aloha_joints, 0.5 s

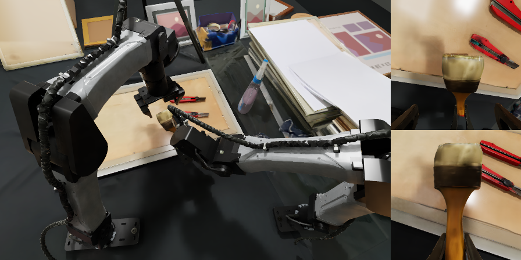R joints 65 104 63 -11 24 25, 254 66 90, 61 33 -72, 50 -86 3, 22. L joints -27 116 110 -84 4 -54, 341 129 162, -3 -5 -100, 47 -88 3, 92. Camera -2 71 635, 48 -8 -88, -7 -100 5
[-0.464, 2.032, 1.928, -1.470, 0.063, -0.950, 0.99, 1.132, 1.818, 1.103, -0.197, 0.422, 0.443, 0.24]

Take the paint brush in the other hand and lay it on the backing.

[-0.468, 2.073, 1.928, -1.472, 0.057, -0.962, 1.00, 1.126, 1.828, 1.113, -0.148, 0.396, 0.414, 0.00]
